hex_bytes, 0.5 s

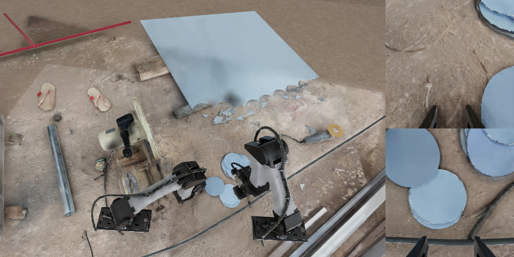R 267 1111 296, -12 97 20, 89 2 46, 51. L 72 1210 398, 40 63 67, 85 3 -53, 32. Camera 1224, 1 85 52, 100 -2 0

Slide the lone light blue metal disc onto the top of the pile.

8068048017F28127F575980A8027F97F080481AA76
